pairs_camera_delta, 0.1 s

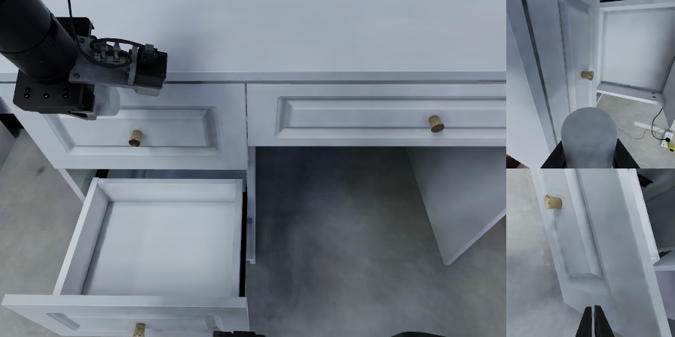R -53 263 549, -40 -12 91, 26 -97 -1, 4. L -206 -88 448, -1 25 97, 0 97 -25, 40. Camera 321, 0 -60 -80

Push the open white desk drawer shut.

R: position x=+0 y=+0 z=+0 rotation rx=+0.1 ry=+0.0 rz=+0.1 grip=-1 | L: position x=+1 y=-3 z=-9 rotation rx=+0.4 ry=-0.1 rz=+0.4 grip=-40
